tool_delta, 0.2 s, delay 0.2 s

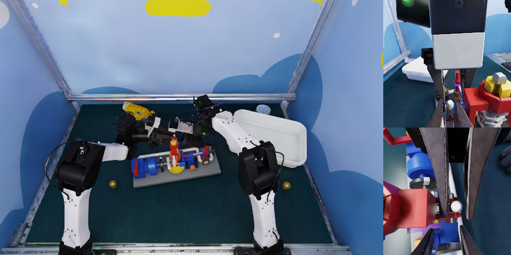R -35 739 527, -63 78 0, 1 0 100, 32. L -75 709 536, 100 -1 -3, -3 6 -100, 16. Camera 883, 0 77 64, 100 0 0

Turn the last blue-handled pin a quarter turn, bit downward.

R500501501500500500499 L501499496501500500499
